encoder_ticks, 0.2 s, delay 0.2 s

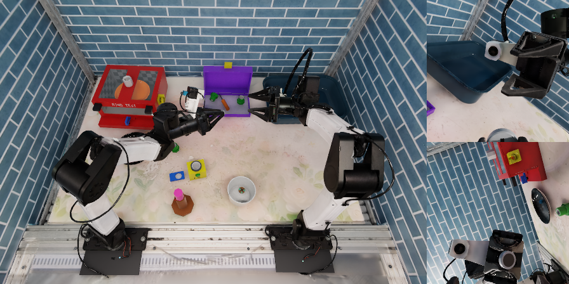R joints 0 100 68 -6 -73 69, 403 -150 220, 24 96 -18, -32 -10 -94, 53. L joints -32 102 51 50 32 -29, 366 -36 211, 43 -90 -4, -78 -39 50, 23. Camera -118 -8 833, 51 -1 -86, -1 -100 1
2046,3184,2820,1974,1213,2834,53,1685,3212,2627,2614,2409,1717,23

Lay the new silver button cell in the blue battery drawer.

2075,3199,2802,1906,1170,2584,54,1705,3055,2558,2317,2408,1883,0
